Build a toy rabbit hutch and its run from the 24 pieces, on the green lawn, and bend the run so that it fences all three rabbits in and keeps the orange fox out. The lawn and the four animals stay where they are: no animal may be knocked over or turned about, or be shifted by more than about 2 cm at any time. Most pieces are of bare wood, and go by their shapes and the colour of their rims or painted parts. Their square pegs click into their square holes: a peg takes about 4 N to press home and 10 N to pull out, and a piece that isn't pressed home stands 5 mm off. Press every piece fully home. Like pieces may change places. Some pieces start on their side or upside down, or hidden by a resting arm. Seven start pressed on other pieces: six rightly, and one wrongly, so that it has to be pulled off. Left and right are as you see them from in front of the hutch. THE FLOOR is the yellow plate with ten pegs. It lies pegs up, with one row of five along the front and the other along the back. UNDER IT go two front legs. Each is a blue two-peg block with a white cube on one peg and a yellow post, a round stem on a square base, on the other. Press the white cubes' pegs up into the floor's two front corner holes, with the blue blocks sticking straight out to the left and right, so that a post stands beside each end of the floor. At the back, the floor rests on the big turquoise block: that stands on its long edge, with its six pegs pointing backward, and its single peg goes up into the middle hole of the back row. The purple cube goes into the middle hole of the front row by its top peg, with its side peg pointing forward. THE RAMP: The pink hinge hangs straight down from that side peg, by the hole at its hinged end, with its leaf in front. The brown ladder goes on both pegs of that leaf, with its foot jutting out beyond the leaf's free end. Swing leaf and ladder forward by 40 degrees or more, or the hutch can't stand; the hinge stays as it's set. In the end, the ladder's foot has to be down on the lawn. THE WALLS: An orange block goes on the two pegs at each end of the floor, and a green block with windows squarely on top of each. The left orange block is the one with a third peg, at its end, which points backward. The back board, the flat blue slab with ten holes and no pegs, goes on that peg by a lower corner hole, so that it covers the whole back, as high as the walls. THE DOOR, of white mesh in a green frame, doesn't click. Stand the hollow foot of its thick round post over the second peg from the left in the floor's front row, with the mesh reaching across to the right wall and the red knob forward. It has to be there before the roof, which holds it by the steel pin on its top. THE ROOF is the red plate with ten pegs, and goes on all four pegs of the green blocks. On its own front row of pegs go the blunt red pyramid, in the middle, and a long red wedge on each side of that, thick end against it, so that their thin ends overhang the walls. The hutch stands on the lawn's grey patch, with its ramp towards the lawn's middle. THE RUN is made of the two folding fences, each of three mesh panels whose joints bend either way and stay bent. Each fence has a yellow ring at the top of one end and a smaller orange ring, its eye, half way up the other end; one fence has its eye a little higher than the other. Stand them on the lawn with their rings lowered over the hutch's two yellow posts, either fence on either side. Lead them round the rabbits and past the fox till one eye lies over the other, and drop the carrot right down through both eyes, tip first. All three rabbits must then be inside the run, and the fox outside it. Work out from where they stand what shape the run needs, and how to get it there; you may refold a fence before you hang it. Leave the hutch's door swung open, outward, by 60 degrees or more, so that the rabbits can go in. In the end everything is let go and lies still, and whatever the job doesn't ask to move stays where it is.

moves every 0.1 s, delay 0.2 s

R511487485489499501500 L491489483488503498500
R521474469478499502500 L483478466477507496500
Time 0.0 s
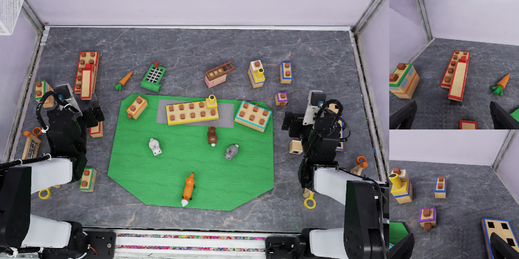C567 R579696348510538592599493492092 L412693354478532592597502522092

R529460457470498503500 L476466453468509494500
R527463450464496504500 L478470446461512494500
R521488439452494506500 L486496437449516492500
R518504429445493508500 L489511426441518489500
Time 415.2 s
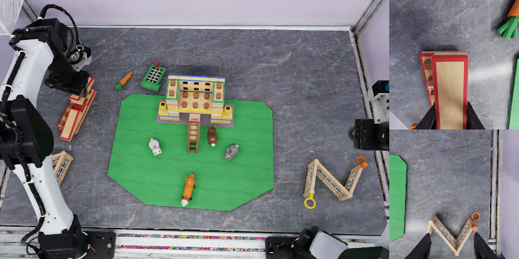C567 R599669316501591541600500498052 L410700360499600500596501471031

L501492498498500499490
L502484497497500499490
L501485506498500499490
L501491514499500499490
L502507512
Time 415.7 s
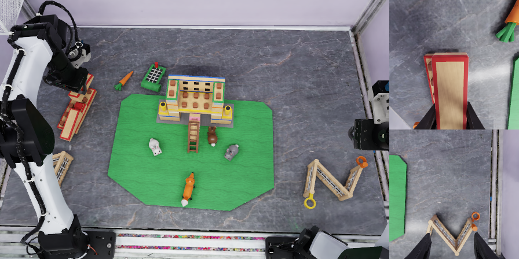C567 R599669316501591541600500498052 L410697363499600502596501471031

L503518506497500499490
L505522494495500499490
L505521492496500499490
L504516493
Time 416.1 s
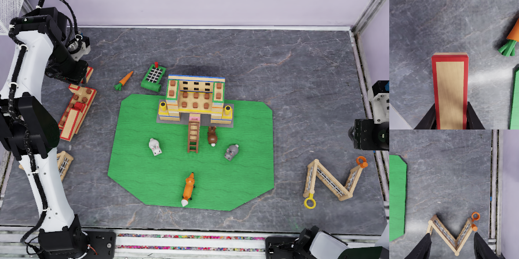C567 R599669316501591541600500498052 L409699368499600502596502471031

L504507496
L504501499
L504500498
L504500497
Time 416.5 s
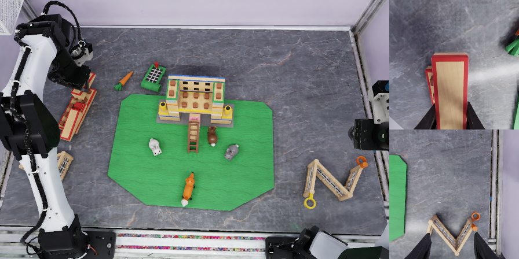C567 R599669316501591541600500498052 L409703367499600500596501471031

L504499496
L504498497
L502497498
L501495500
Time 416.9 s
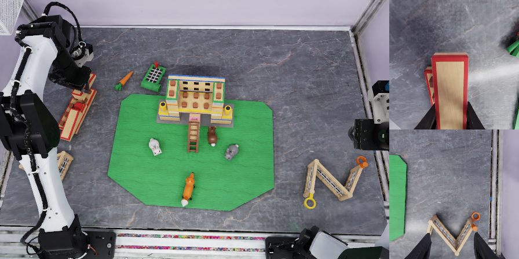C567 R599669316501591541600500498052 L409704366499600499596500471031

L501495500
L501494501
L501495501
L501495500
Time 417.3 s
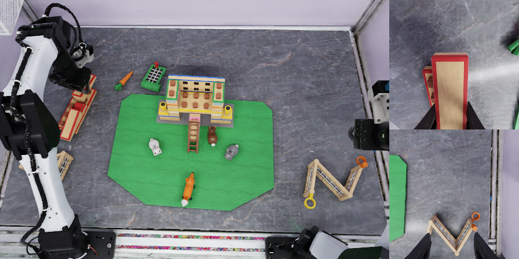C567 R599669316501591541600500498052 L409704366500600499596500471031

L500495501
L500496500
hold
hold
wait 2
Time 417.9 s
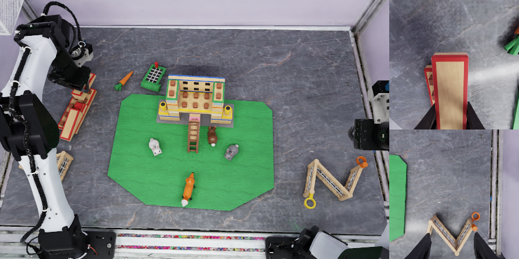C567 R599669316501591541600500498052 L409703366500600500596500471031

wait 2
L501505500
L502509500501500500490
L502512499
L501511500501500500490
L501506504
L501504504
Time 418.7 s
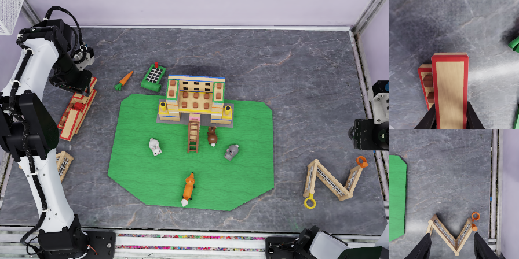C567 R599669316501591541600500498052 L410706364500600498596500471031

L501504504
L501504504
L501504504
L501504504
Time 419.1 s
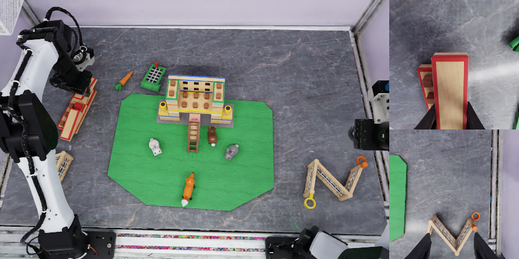C567 R599669316501591540600500498052 L410706364500600499596500471031

L501504503
L501504503
L501504503
L501504503
L501504503
L501504503
L501504503
L500503502
L501503502
L501503502
L501503502
L500503502
L500503502
L500503502
L500499501
L501495501
L501491502
L501488503
L501489504
L499490499497499500490
L497492493495499500490
